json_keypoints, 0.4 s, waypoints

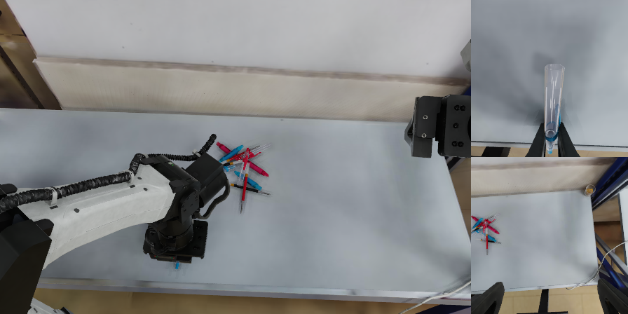R 274 -277 312, 50 0 -86, -2 -100 -1, 94. L 182 97 14, -11 4 -99, -1 -100 -4, 12. Camera -13 -21 692, 53 4 -85, 7 -100 0
{"right": {"points": [213.2, -276.4, 415.7, 274.9, -220.0, 312.5, 272.2, -334.0, 311.5]}, "left": {"points": [195.7, 91.6, 133.0, 181.9, 81.0, 13.3, 182.1, 112.8, 14.6]}}

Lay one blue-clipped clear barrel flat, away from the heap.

{"right": {"points": [213.2, -276.4, 415.8, 274.9, -220.0, 312.6, 272.1, -334.0, 311.6]}, "left": {"points": [195.2, 92.1, 133.1, 181.8, 74.9, 13.0, 182.0, 119.7, 14.9]}}
